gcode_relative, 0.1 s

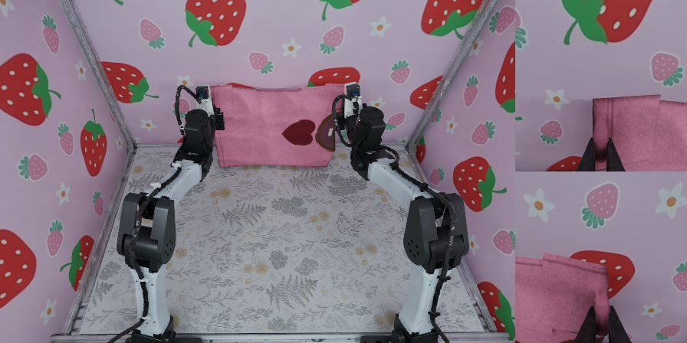R 613 -211 341, 100 5 4, 3 -97 22, 12. L 619 204 332, 100 -2 5, -2 -100 0, 11. Camera -127 62 909, 63 0 -77, -1 -100 0

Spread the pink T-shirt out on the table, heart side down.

T1 G91 G1 X0.0 Y0.0 Z0.0 A0.0 B0.0 C0.0 S0.0
T2 G91 G1 X0.0 Y0.0 Z0.0 A0.0 B0.0 C0.0 S0.0
